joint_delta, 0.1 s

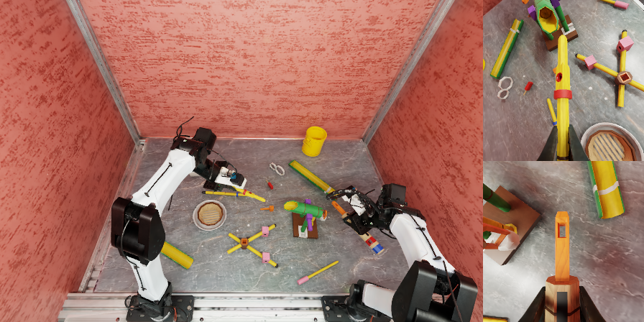R joints -20 71 44 -43 -23 -47, 265 -331 95, 43 25 -87, 52 -85 1, 28. L joints -19 104 96 -68 39 97, 328 82 201, -4 -65 -76, -87 40 -30, 11. Camera -116 61 883, 63 -1 -77, 0 -100 1

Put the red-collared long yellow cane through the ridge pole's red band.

R492433555370477466472 L477554548408547565489
